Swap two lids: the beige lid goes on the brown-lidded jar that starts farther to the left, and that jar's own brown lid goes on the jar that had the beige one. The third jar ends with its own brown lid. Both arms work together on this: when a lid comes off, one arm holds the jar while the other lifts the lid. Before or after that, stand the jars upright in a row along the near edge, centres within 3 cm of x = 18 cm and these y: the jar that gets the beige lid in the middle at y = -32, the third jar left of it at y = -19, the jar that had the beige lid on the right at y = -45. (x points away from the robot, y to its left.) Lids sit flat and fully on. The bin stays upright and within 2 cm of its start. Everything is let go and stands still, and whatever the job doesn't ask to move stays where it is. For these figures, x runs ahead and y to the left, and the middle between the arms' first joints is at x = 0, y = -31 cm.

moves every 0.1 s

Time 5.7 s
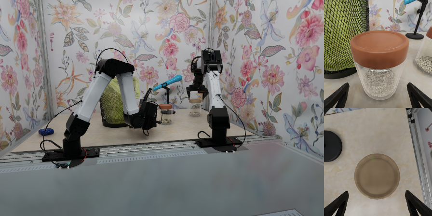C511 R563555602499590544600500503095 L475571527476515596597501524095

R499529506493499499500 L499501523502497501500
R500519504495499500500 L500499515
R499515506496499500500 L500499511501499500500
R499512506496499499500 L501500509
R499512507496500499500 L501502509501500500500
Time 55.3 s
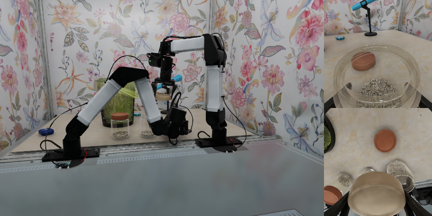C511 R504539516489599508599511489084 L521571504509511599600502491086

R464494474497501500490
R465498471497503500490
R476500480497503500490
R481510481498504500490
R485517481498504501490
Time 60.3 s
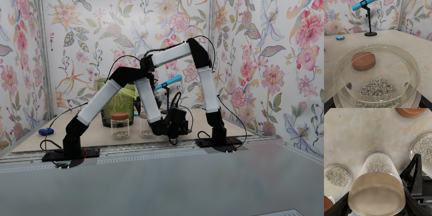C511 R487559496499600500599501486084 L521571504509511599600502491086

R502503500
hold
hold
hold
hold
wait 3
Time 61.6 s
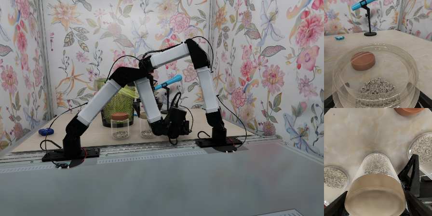C511 R488560496502600499599498486095 L521572503510512599599501490094

R499461500504500514500 L496498465496507501500
R506453504505500515500 L491494458496508501500
R512450508505499513500 L488487458496508499500
R520456516503499508500 L488486470496505498500
R525462522502498505500 L488489482497503498500
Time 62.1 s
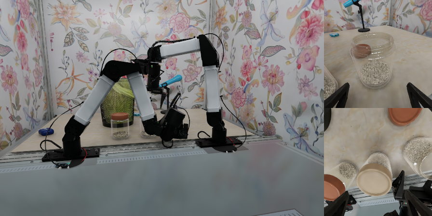C511 R492547499490599504598510485095 L520571488521517596598502479094

R526466524501497503500 L489492490497501499500
R527476526500496503500 L487494491497501501500
R525484528499495503500 L487491490496501501500
R524491530499495504500 L488488488496502500500
R519499531500494504500 L489489488497502500500
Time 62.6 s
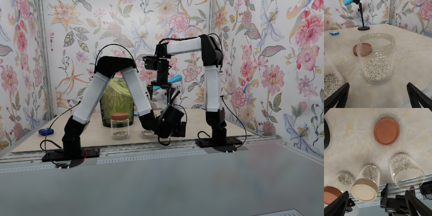C511 R503543513492600502598508482095 L517568485522520595597501477094

R514505531500494504500 L488492489497502501500
R512512531500494504500 L487495491498501502500
R508522530500494502500 L489495493
R504530531501495502500 L492495495
R500532531503495503500 L493495497
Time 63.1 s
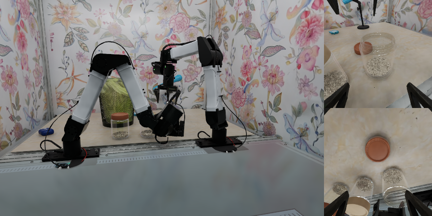C511 R511550525494600499598506483095 L516568483523522595597502476094

R496534529506495503500 L493495497
R493532525508496504500 L494494497
R491529523508497503500 L494494497
R492525522509498503500 L495494498
R492515519508498503500 L496497499
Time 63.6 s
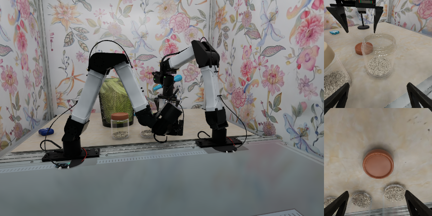C511 R511563531494600501599506485095 L515566483524523595597501475094

R494513516508499503500 L497499500
R495511514507499502500 L498501500
R496512512506499502500
R497512510505499501500
R497510510505499502500
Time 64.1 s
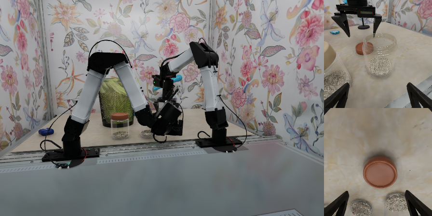C511 R510568533494600504599507486095 L514567482524523594597501475094

R497509509505499502500
R497509509505499501500
R497509509504499501500
R498506508504499501500
R498503506504499501500
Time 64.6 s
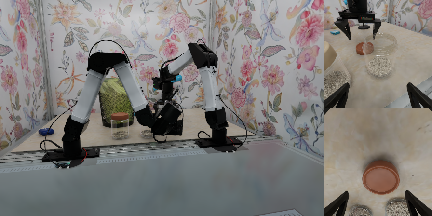C511 R509571535494600506599507486095 L514567482523523595597502476094

R499501506504499501500
R499500506504499502500
R499500505503499502500
R499500504503499501500
R498498504503499501500
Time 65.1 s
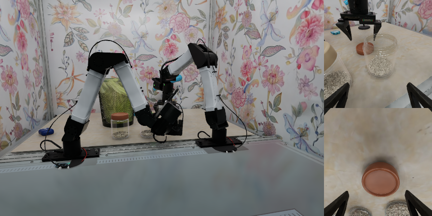C511 R510572535493600506599507486095 L514566482523522595597502476094

R498498503503499501500
R499498502
R500498501
R499496501
R499496500
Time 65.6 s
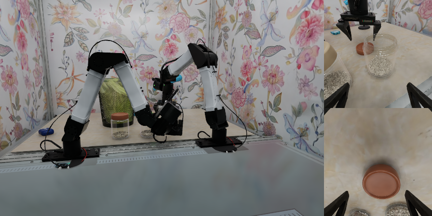C511 R509572536493599508599508487095 L514566482523522595597502476094

R499496500
R500496500
R500497500
R500498500
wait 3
R500508497497501499500
R501515495496501497500
R501515496496501497500
R502521495494501496500
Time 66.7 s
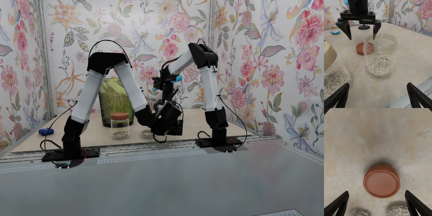C511 R509571536493599509599508487095 L514566482523522595597501476094

R503525494493501495500
R503527494493501494500
R503525494493501495500
R502519495495501496500
R501518495495501496500
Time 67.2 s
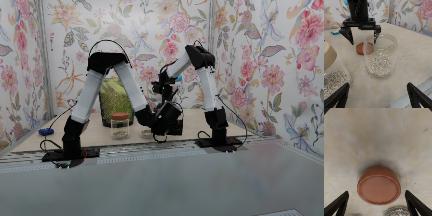C511 R510577535497600504599504487095 L514566482523522595597501476094

R501518495495501496500
R501520494494501496500
R500520495494501496500
R499516495495501497500
R499513496496501497500
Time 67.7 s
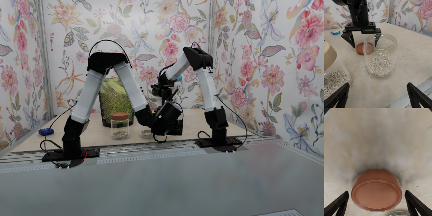C511 R511580534500600501599501487095 L514566482523522595597501476094

R498510497497500498500
R498509497497500498500
R497509498
R497509498
R497507499
R497502500
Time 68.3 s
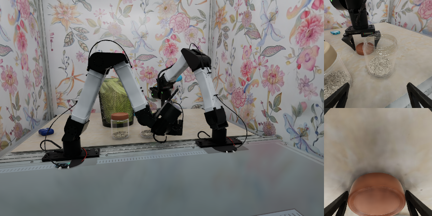C511 R510583534501600499599498487095 L514566482523522595597501476094

R498498500
R499498500
hold
hold
R500500499500500500474
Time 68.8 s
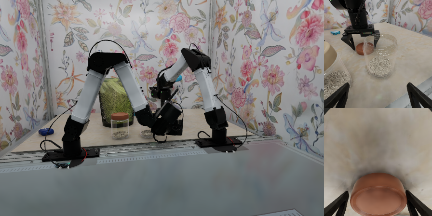C511 R510583534501600499599499487089 L514566482523522595597501476094

R500499499500500500474
R500494499500500500485
R500488499500500500486
R501474499500500501486
R501462498
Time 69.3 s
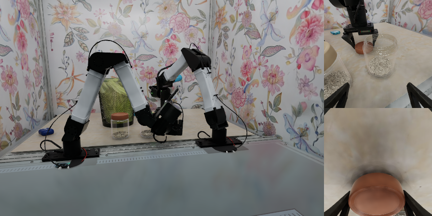C511 R510580534502600498599498486084 L514566482523522595597501476094

R503446494502500502490
R505433491503500503490
R507427485503500504490
R509427481503500504490
R515435470502500503490
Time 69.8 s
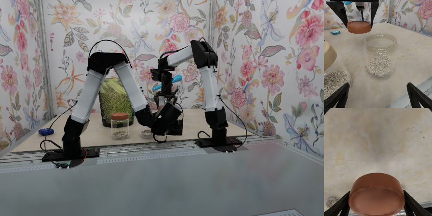C511 R509558534497600504599504487084 L514566482523522595597501476094

R518442461501500503490
R521458453501500503490
R520471452501501503490
R520484454501501503490
R519501458500502502490
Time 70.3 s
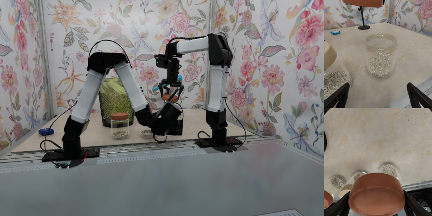C511 R516541516491599508599510488084 L514566482523522595597501476094

R516511464500502503490
R513515471501502504490
R507512479503502505490
R501506489503502505490
R499507494503501505490
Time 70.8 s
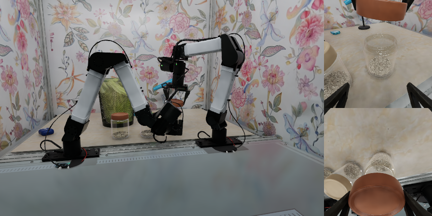C511 R521545505490599508599511488084 L514566482523522595597501476094

R499510497503501504490
R500513496502501504490
R499510497502501504490
R499508498503501504490
R498508498503500504490
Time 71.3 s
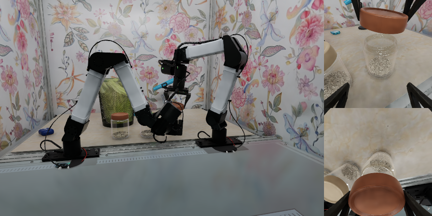C511 R521549503489599508598512487084 L514566482523522595597501476094

R499508497503500504490
R499507498502500504490
R499505500502500503490
R499502501502500503490
R498501501502500503490
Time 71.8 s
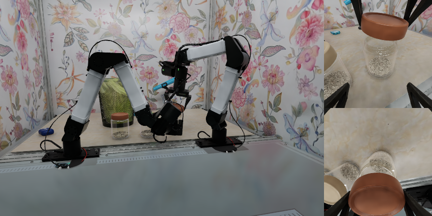C511 R521551502488599509598514487084 L514566482523522595597501476094

hold
hold
hold
hold
R499508502499500498490
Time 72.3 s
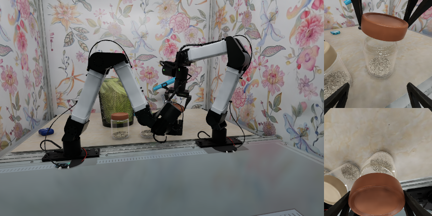C511 R521551502486598510598515487084 L514566482523522595597501476094

R498514503497500496490
R499514503496500495490
R500516502495500494490
R500514502496500494490
R501512501496500495490
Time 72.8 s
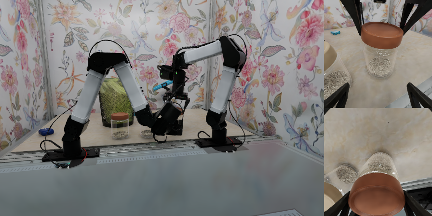C511 R521556503491599507599510487084 L514566482523522595597501476094

R501511501496500495490
R501510501497500496490
R501509501496500495490
R500509501495500494490
R500509501494500493490
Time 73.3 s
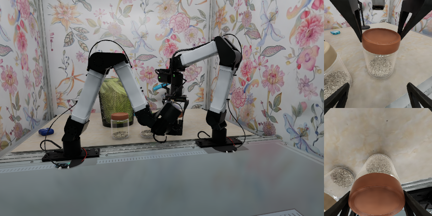C511 R520559503496600504599504486084 L514566482523522595597501476094

R499506502494500493490
R499505502495500495490
R499504501497500497490
R499504501
R499504501
R499504502
R499504502
R499503501
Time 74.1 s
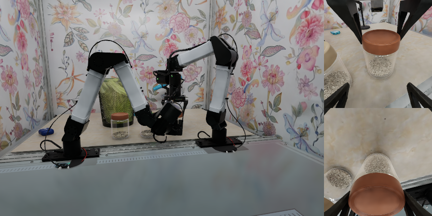C511 R520559503500600500599500486084 L514566482523522595597501476094

R499503501
R499503501498500499514
R499503501498500499512
R499496501501500502510
R500485501504500506500
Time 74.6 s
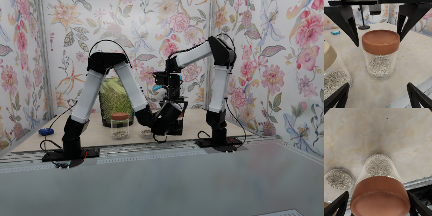C511 R519561504501600499599499486094 L514566482523522595597501476094

R502473500508500510500
R503464499511500513500
R505461497512497512500
R506463495512495508500
R508463494514491502500
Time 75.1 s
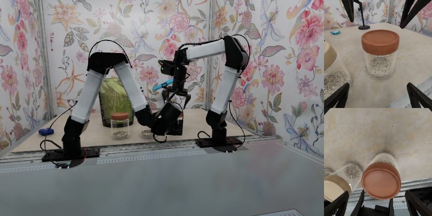C511 R519549503485598511598516489095 L514566482523522595597501476094

R507460493517487498500
R508460494519484496500
R510462496519482495500
R511469497518481494500
R510473498517480494500
